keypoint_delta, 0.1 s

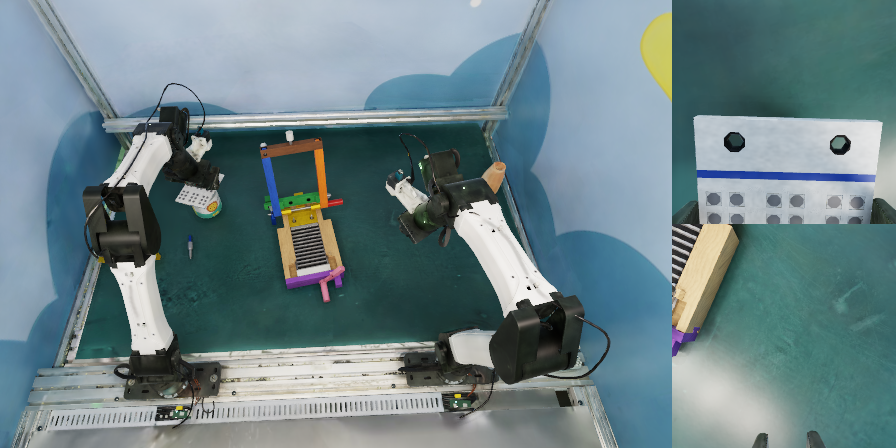R 161 757 475, -26 91 33, 80 0 61, 18. L -359 845 667, 7 96 26, 97 0 -26, 85. Camera 946, 0 84 54, 100 0 0

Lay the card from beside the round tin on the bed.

R500500500504501502496501497 L500499500495501502503500498
